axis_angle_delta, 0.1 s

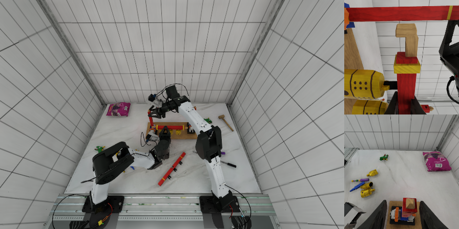R 439 75 234, 0 90 -44, 100 1 1, 46. L 384 -16 148, 100 -2 -1, 1 0 100, 18. Camera -47 -62 794, 64 1 -77, 0 -100 -1

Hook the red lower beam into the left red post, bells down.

right position: 0.7 0.4 -1.0; rotation: -0.41 0.25 -0.88 1.7; gripper: 4.6
left position: 0.0 0.0 0.0; gripper: 0.3
